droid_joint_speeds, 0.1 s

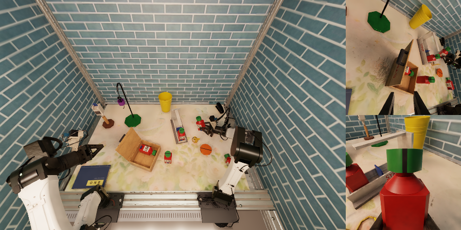R joints -18 115 61 2 -70 -48, 434 -283 89, 50 82 -27, 85 -53 -5, 46. L joints 36 45 61 -78 49 9, 186 284 270, 70 -42 -57, -1 -81 58, 26. Camera -58 -60 801, 64 -1 -77, -1 -100 1

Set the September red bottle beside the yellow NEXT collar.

[-0.07, 0.48, 0.06, 0.50, -0.09, 0.11, 0.64, 0.00, 0.00, 0.00, 0.00, 0.00, 0.00, 0.73]
